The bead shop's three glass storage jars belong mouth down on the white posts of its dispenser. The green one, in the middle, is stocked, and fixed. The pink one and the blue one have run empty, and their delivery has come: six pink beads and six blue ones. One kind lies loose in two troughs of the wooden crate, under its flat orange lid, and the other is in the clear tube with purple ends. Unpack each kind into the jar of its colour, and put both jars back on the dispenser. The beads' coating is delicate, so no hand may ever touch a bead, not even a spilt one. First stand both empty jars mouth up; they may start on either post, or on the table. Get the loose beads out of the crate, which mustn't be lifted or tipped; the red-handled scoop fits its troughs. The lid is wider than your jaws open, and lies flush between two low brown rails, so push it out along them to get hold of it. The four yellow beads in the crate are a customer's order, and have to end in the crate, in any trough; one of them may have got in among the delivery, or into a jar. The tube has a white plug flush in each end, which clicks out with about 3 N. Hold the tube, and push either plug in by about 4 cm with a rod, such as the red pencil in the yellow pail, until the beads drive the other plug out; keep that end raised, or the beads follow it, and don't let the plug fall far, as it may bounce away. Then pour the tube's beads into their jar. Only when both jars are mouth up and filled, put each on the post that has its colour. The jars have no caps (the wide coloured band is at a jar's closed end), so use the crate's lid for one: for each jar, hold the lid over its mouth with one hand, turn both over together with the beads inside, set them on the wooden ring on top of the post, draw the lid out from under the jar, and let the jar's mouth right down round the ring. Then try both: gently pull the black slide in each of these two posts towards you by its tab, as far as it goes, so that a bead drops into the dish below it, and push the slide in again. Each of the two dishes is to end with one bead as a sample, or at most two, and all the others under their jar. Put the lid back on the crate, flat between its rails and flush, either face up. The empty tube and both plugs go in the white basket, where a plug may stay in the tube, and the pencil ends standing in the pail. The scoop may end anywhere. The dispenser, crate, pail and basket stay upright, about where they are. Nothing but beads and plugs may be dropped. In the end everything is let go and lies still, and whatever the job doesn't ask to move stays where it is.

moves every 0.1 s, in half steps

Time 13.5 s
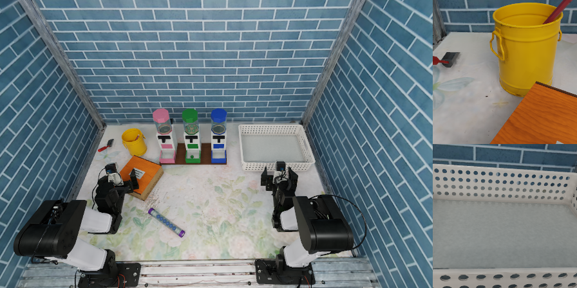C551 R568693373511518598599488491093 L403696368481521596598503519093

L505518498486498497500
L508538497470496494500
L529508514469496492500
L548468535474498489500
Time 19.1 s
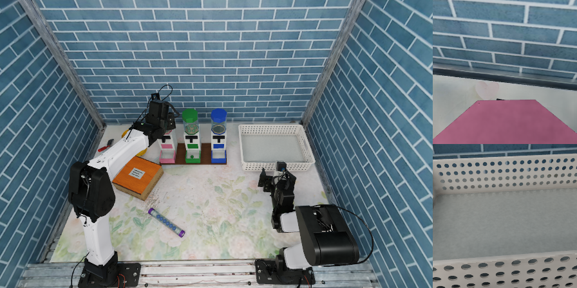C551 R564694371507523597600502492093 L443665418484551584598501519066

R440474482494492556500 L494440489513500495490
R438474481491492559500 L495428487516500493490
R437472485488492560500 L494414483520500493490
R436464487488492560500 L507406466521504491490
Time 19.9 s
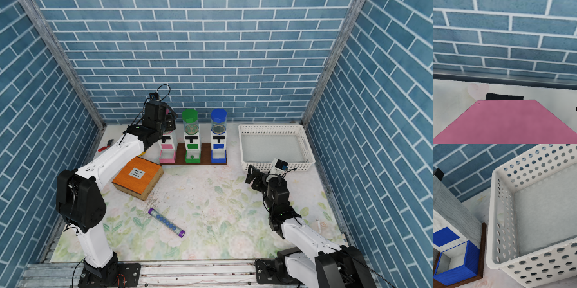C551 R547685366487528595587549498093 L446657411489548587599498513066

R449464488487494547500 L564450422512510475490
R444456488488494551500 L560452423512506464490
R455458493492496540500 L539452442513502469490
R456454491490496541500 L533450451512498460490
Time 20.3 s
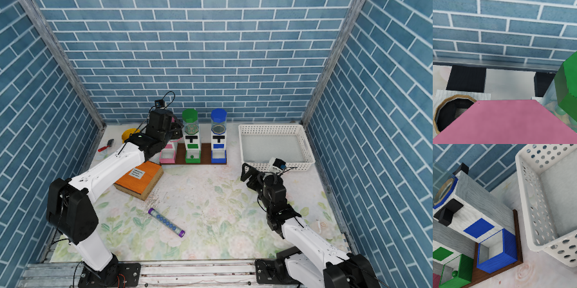C551 R539681364477531592575567497093 L457657400500548588599488506066

R453456489486496544500 L528450457511494451490
R440446484483494552500 L531456450510492444490
R435440484483494553500 L537456446508494438490
R436442483480494554500 L540454445507494436490
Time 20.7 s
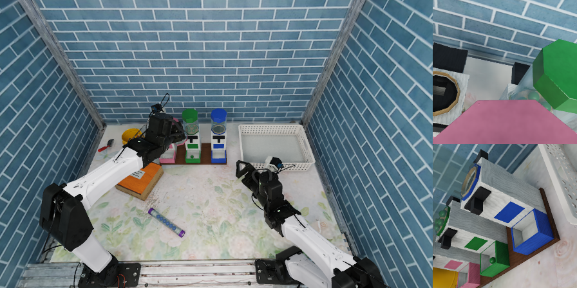C551 R530676362467532589558581492093 L461657395508548587594468509066

R438446481476496555500 L539452447506494433490
R439446480474496554500 L537452446504492432490
R437446479472496553500 L537454446504492432490
R437446479470498553500 L539456447501494434490
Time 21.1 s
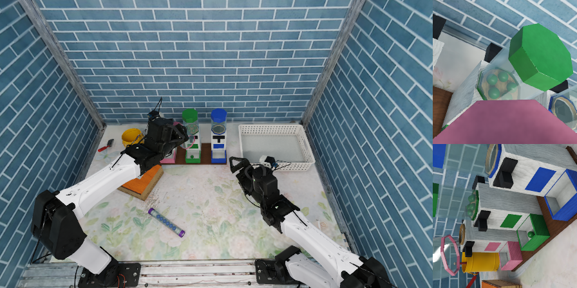C551 R520669359457533584537591483093 L466656388518547587582444514066

R437450481468498552500 L538456449499494433490
R438452481467498549500 L538456449497494434490
R438452481466498547500 L538458449497494434490
R440448482469498544500 L537460446494494435490
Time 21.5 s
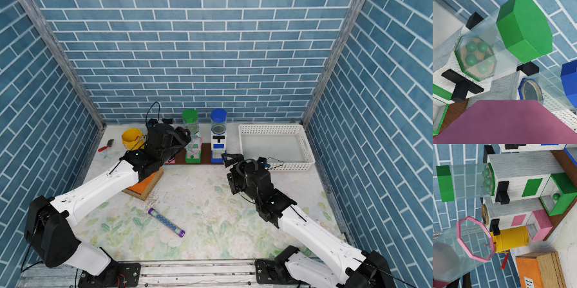C551 R510663357448535578517593469093 L472656382527545585564426519066

R440446482471498540500 L537462446492496434490
R454454486479498530500 L536462448492496434490
R465462490484498524500 L536464450490496433490
R481474494491500516500 L534468453490496433490
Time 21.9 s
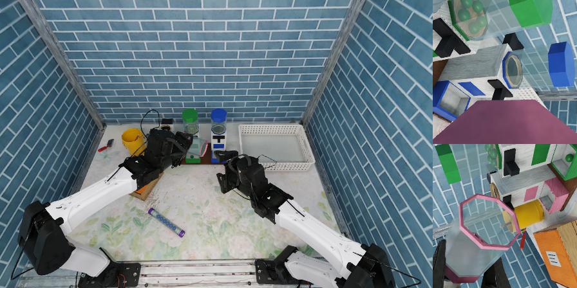C551 R503659355442536573505591459093 L477656376537544582543414527066

R489478495496500509500 L533472457490494433490
R493478497500500506500 L528484464488494435490
R494478498 L524490469489492437490
R494476500 L516480476494494450490
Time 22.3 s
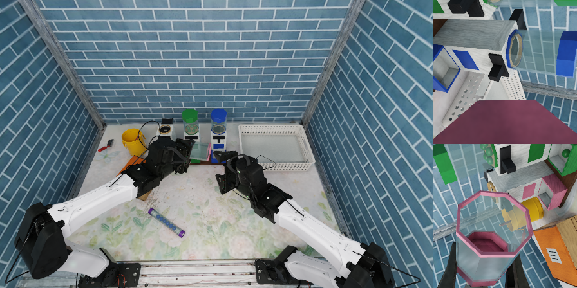C551 R502659354442537572503590457093 L481662372544543579521410537066

R494474500 L510476480497494460490
R496478500 L506468485499496465490
R499488502 L504472484499496470490
L502478484500496474490
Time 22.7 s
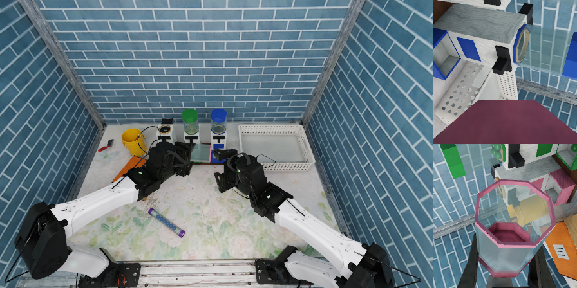C551 R502656354441535573502591458093 L482664371546542578510410542066

L502476486501496477490
L501476487502496479490
L501476487504496480490
L498478488503498482490
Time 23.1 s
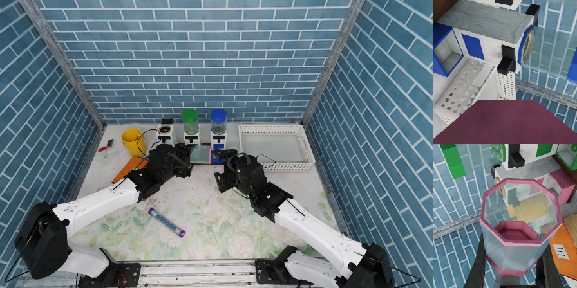C551 R502656354441535573502591458093 L481666371547541578505411544066

L498476488504498484490
L500470489505498487490
L502466490505500487490
L500466489505498487490
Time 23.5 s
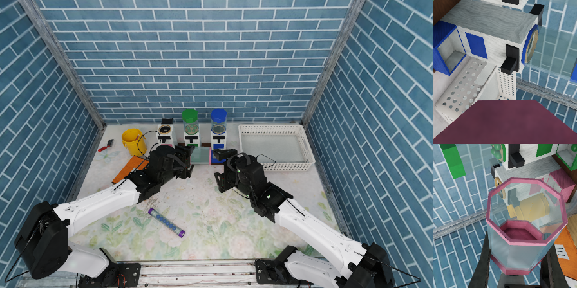C551 R502656354441535573502591458093 L481667370547542578504411545066

L500466489507498488490
L500466489506498490490
L499468493506498490490
L500476494505500493490
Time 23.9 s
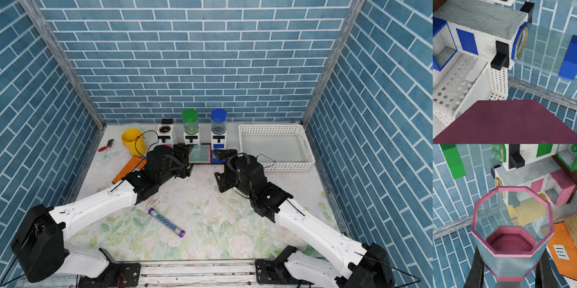C551 R502656355441535573502591458093 L481663370548538579500410543066

L502490496
hold
L500508500
L500506500
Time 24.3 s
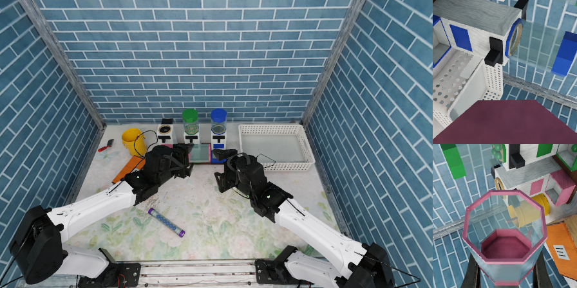C551 R502656355441535573502591458093 L481662369549536579499409542066

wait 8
R493494508504498502500
R485490516505498504500
R472498532505496504500
R462504545507496505500
R455510551506496502500
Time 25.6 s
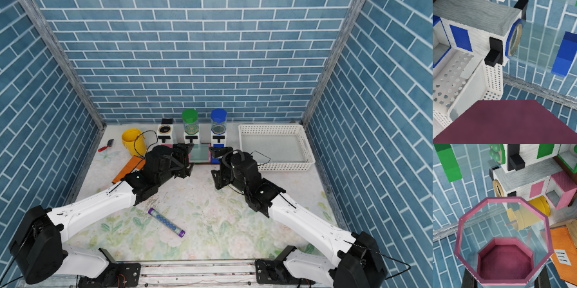C551 R498659359441536572502590457093 L481662369549536579499409542066

R457508547506496502500
R464500541507496505500
R469494533509496506500
R474496526507496505500
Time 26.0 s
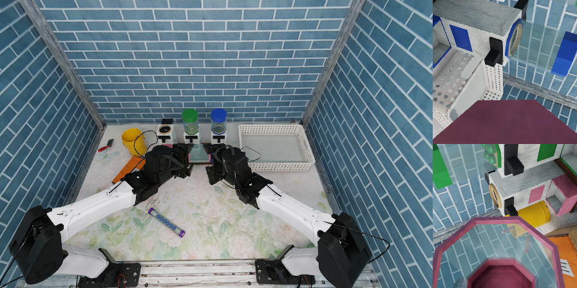C551 R493662365441536572503590457093 L481662369549536579499409542066

R478496523505496504500
R481496520505496504500
R482498517506496502500
R488498513504496502500
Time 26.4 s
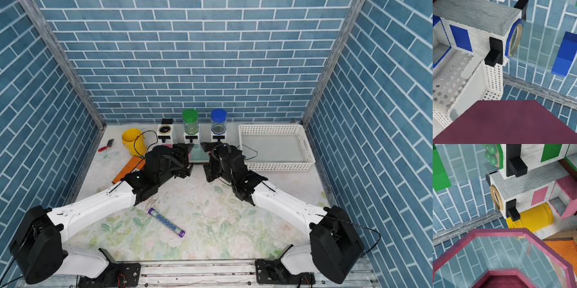C551 R490663368441536572503590457093 L481662369549536579499409542066

R488498513
R487498512504496502500
R486502514
R489502511
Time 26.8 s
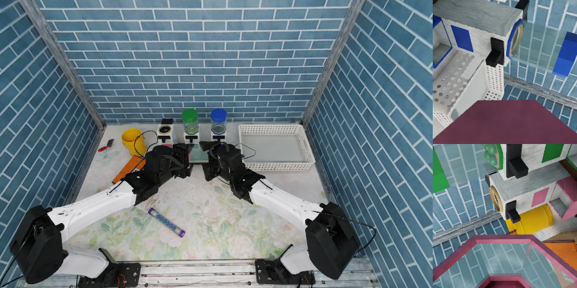C551 R489664369441536572503590457093 L481663369549537579499410543066

R493498506
R494494504503496503460
R494492504503496503460
R494494504503496503468
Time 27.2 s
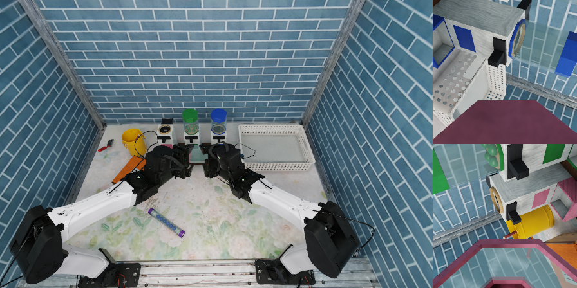C551 R489664370441536572503590457065 L481663369549538579500410543066

R495498502502496501477 L499496502
R497498503502496501477 L499496502
R497498501502496501477 L499496502
L502496501
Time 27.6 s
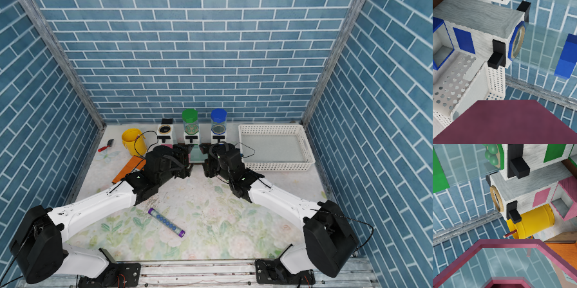C551 R489664370441536572503590458065 L481663369548538579500410543066

L502496501
L502496501
L502496501
L502496501
L502496501
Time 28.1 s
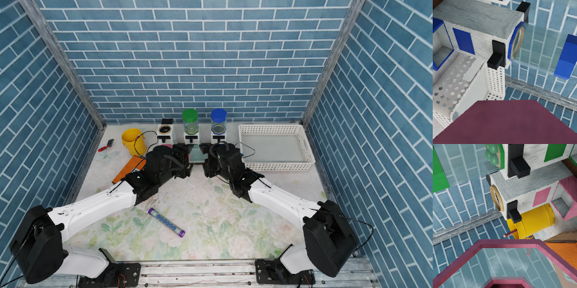C551 R489664370440535572503591458065 L481663369548537579500410543066

hold
hold
L503496499
L503496499
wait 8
L503498499501500498527
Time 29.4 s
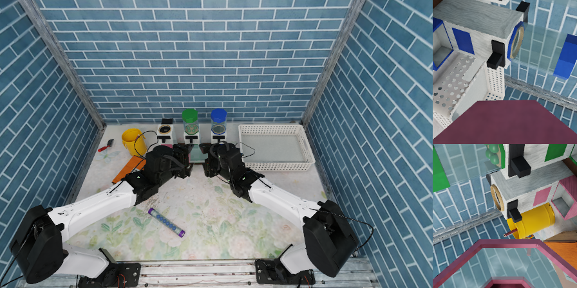C551 R488664370440535572503591458065 L481663369548537579499410543068

L501498498501500498527
L500500500500500500522
L491510501
R503500503498506504490 L489514500496494505500
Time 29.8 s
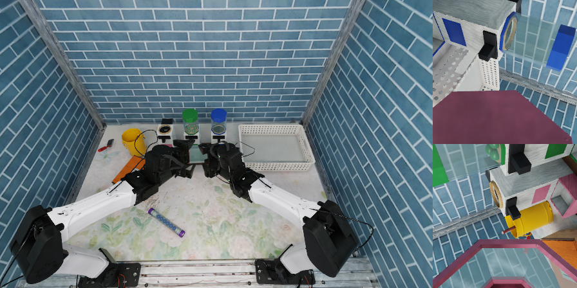C551 R488664370439535571505591459065 L483661369551534579498409541091

R503500503498506504490 L489514500496494505500
L492514499496496505500
R503498503 L480520485493494508500
R503496503 L469524470489494511500
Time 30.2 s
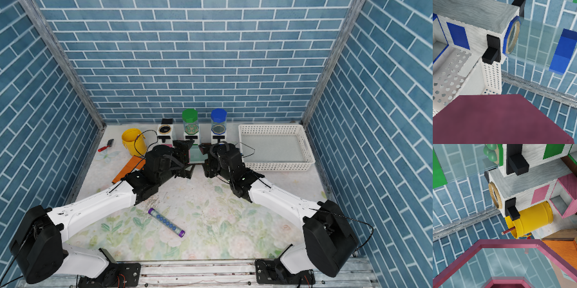C551 R488664370439536571504591458065 L481662369549536579499409542091

R503496503 L457508446492496510500
R503496503 L451498428494500510500
L456498428496502509500
R501502503506498491490 L455498430500506515500
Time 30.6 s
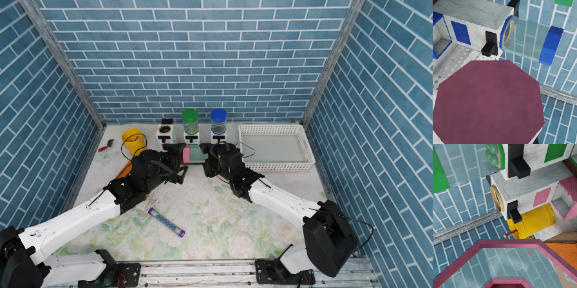C551 R489664370440535572503591458065 L475656360549535580499409541091

R500506504511498483490 L454504432504508523500
R500508504512498481490 L464514446502508522500
R494518509516496472490 L460522464507510531500
R486528507517492464490 L459534479509512541500
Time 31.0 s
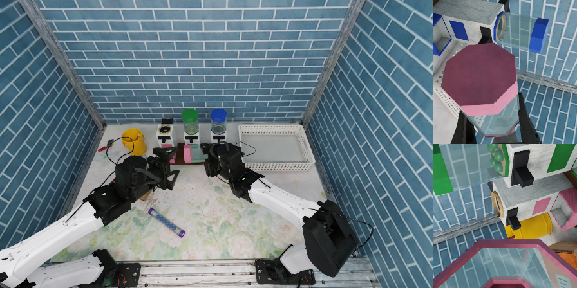C551 R490664371442535574508592462065 L470651353550533580504407536091

R477538508521490454490 L451546487511514552500
R475540509522488451490 L447542492514514555500
R474534511523486449490 L447540493516516556500
R474524515526486448490 L449540492515518558500
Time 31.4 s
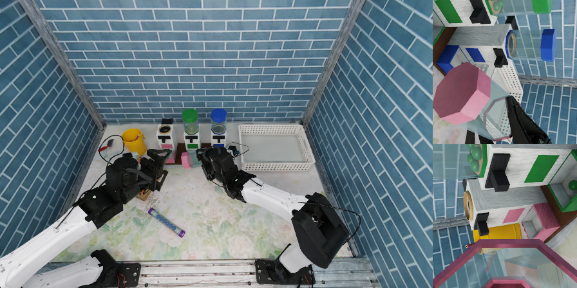C551 R487672372447542574532590472065 L461653352544537582528408527091

R474520515526486448490 L449542492515520558500
R475524514524486447490 L451540493514520560500
R478532512523486444490 L449542492515520558500
R478538511521486444490 L451540493513520557500
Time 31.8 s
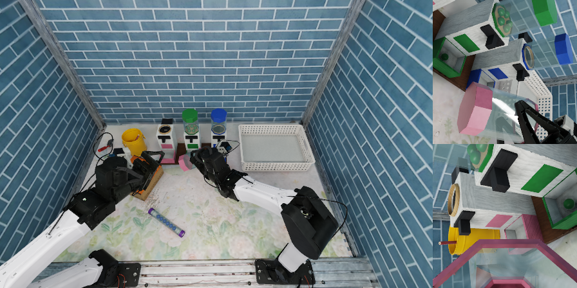C551 R483676374452545576553583485065 L452655352539540583551415516091

R478538511519486443490 L451538493511516552500
R478538511519486443490 L454534496509514547500
R480536511519484443490 L465532496505510536500
R481536510520484441490 L474532496501508529500
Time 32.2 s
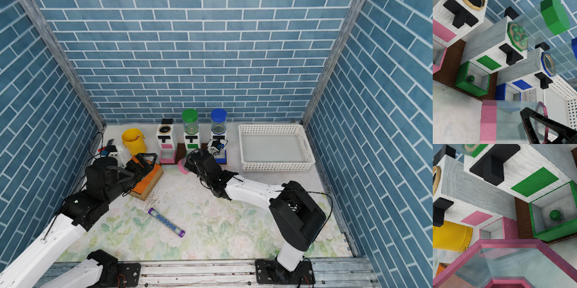C551 R480682375458548577573569496065 L444655353534541585566426509091

R483538510518484440490 L490530494499508519500
R481538510516484440490 L494528493497508514500
R481540510515484441490 L498526495496506509500
R484540508516484440490 L498526495495504507500
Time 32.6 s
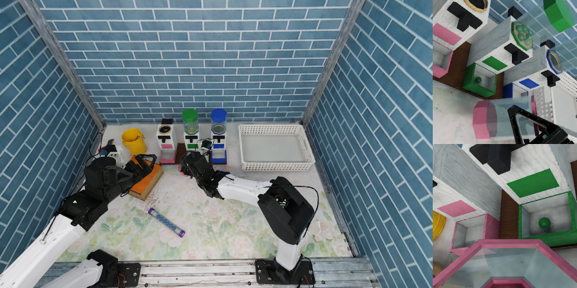C551 R477686377464551578585551507065 L443656353534542584570429508091

R484542508514484439490 L500524496495504507500
R484542508514484439490 L500524496495504507500
R484540508513484441490 L500520496496502505500
R484540508513484443490 L499514497
